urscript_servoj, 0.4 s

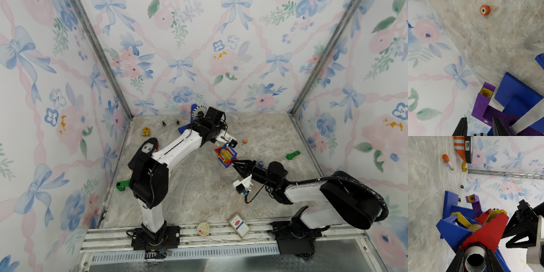R joints 35 82 13 62 -20 -96, 262 -55 155, 58 81 -11, 2 12 99, 21. L joints -37 104 89 -27 -3 99, 418 3 222, 62 -42 -66, -43 52 -73, 24. Camera -123 113 859, 62 -3 -78, -5 -100 1
servoj([0.6037, 1.4257, 0.2263, 1.0782, -0.3415, -1.6787]) # right
rq_move(197) # right
servoj([-0.6374, 1.8065, 1.5524, -0.4747, -0.0453, 1.7328]) # left
rq_move(188) # left

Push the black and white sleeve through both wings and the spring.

servoj([0.6053, 1.4448, 0.2452, 1.0886, -0.3464, -1.6799]) # right
rq_move(255) # right
rq_move(189) # left
